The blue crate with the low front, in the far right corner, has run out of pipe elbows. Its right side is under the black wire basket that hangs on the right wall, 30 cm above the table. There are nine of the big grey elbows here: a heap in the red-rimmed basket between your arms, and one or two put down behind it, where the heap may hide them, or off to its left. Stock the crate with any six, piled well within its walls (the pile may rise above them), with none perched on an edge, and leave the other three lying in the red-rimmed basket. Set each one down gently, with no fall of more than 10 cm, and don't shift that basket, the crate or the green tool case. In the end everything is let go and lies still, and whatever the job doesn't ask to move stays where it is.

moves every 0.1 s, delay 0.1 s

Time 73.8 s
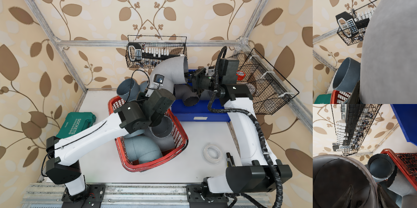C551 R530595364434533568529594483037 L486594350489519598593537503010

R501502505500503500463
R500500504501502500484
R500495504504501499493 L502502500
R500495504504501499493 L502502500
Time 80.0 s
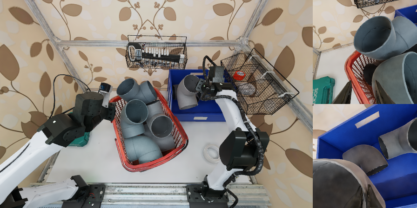C551 R563632387497566575592531476008 L442609344515547587597512478036

R487535513497504501493 L476510500496513493500
R486534509497503501493 L476508501497511494500
R490522505499503501493 L489503500499510495500
R493518503499503500493 L490502501500508495500
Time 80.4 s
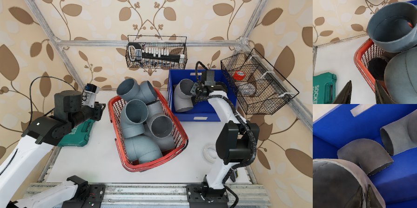C551 R559643391497570571591531473008 L428613346520551583596505474036

R496514503 L490503500500507496500
R496514503 L485503501500505496500
R497513502 L491499501501505497500
R498510502 L495499500501505497500
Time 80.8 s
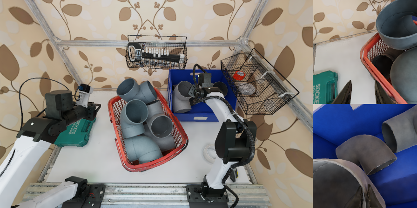C551 R557647391497571571591531473008 L422615347523553582596501472036

R500506502 L496500500501505497500
R500504502 L494501500500504498500
R500504502 L495502500500503498500
R500504502 L497501500500504498500
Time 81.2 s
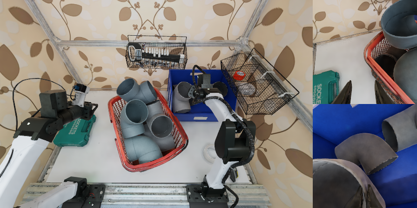C551 R557648391497571571591532473008 L419616347524553581596500471036

R500503502 L497502500500503498500
R501503501 L496503500500503498500
R502502500 L497504500499503498500
R502501500499501500533 L499504500499503498500
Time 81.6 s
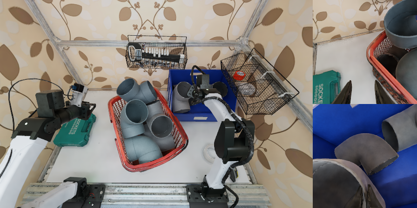C551 R556649391498570571591531471008 L416616348525553581596499471036

R502501500499500500533 L502503500499503498500
R502502498498500500525 L504503500499503498500
R501506494496499499500 L503503500499503498500
R501507493495499499500 L503502499
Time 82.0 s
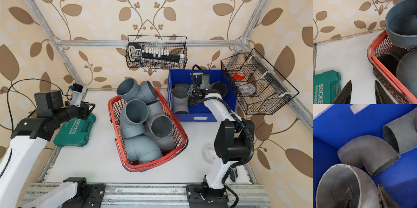C551 R557647393499567574590533472040 L415616348526553581596499471036

R501507493495499499500 L502502499
R501506494496499500500 L503502499
R500505496497499500500 L502502500
R499504497 L501503500
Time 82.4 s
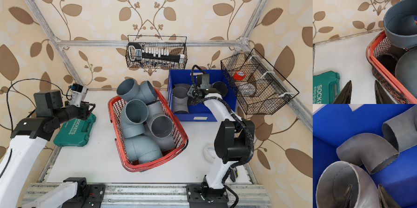C551 R557648392499569572590532471040 L416616348528552581595498469036

R499503498 L500502500
hold
hold
hold
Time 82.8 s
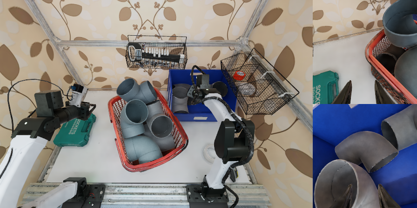C551 R557649391499570571590532471040 L416617348528553580595497468036

R487494496500495505500
R476487492500491509500
R464477487501487515500
R458466484502485518500
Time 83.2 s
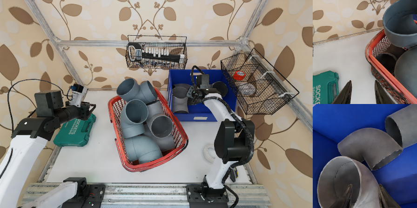C551 R554649391492571570590535474040 L416617348528553580595497468036

R451452482505484521500
R446442481507483522500
R443438480507483523500
R443438479507482523500
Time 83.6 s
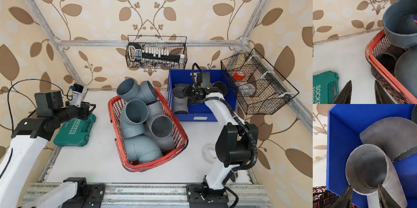C551 R542640387470566568586550489040 L416617348528553580595497468036

R445441479506482523500
R446442478506482523500
R447442478506482523500
R448439479507481523500
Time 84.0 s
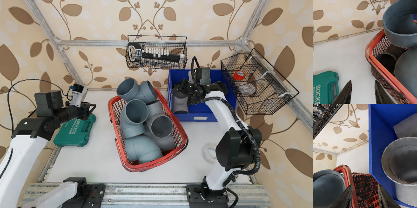C551 R528627383447555565574567505040 L416617348528553580595497468036

R450438481509481523500
R452437482511481523500
R455452483509482521500
R459464484506483518500
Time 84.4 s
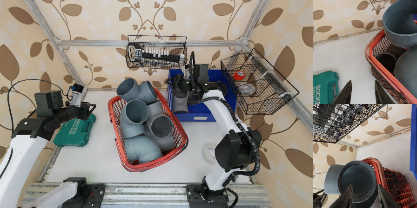C551 R514615379427539556558579519040 L416617348528553580595497468036

R464474486504485515500
R475484490502490511500
R479493493501493508500
R481501496499495505500
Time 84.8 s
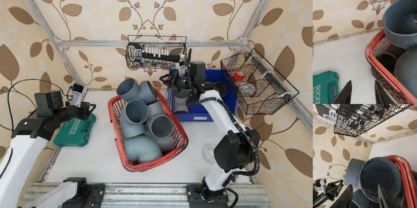C551 R506608376417527548544585530040 L416617348528553580595497468036

R482505496498495504500
R483506497498496503500
R485507498498496503500
R486508498498497503500
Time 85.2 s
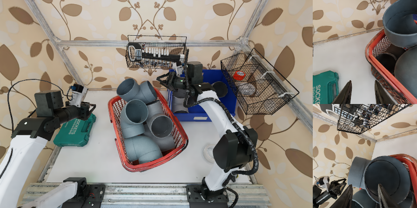C551 R502608376414525545541586531040 L416617348528553580595497468036

R486509498498497503500
R486509498498497503500
R489507499498497502500
R491506499499498502500
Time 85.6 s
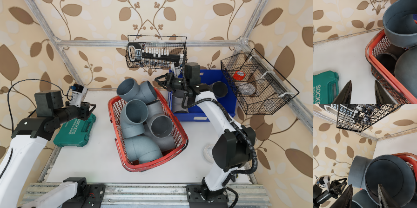C551 R499609375413524544539587531040 L416617348528553580595497468036

R493505499
R494504499
R494504499
R494504499
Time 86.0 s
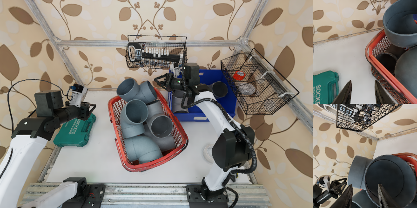C551 R499609375413523543539587531040 L416617348528553580595497468036

R495504499
R497503499
R499502500
hold
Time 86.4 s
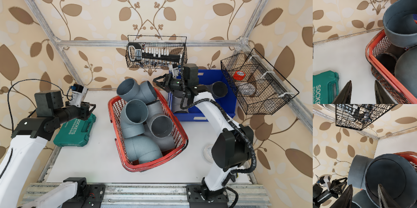C551 R498610375412523542537587531040 L416617348528553580595497468036

hold
hold
R487507500496496498500
R474514501493491495500
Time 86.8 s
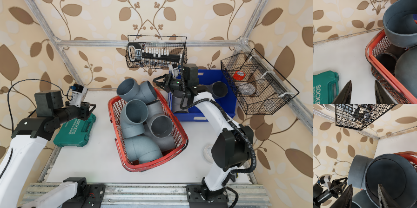C551 R497610375412523542537588531040 L416617348528553580595497468036

R465513503494490495500
R464509503497490495500
R473506498499493497500
R480502498501496498500
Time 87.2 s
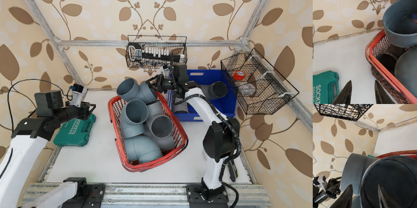C551 R486616378409528532537588529040 L416617348528553580595497468036

R490499497
R496496499
R501494501502500499460
R502494502502501499460
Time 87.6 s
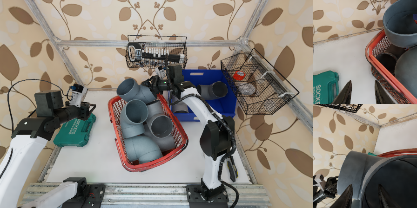C551 R482617376409529528537588529030 L416617348528553580595497468036

R502494502502501499482
R503496503502502499491
R503496503502502499491
R502496503502501499491
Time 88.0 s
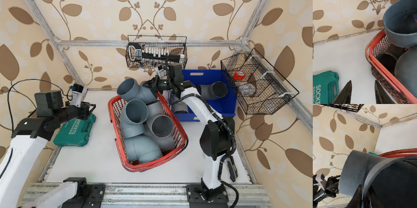C551 R482617376408528528536588529011 L416617348528553580595497468036

R503486501502502499491
R504477500503502499491
R512466499505506496491
R520455498507509493491
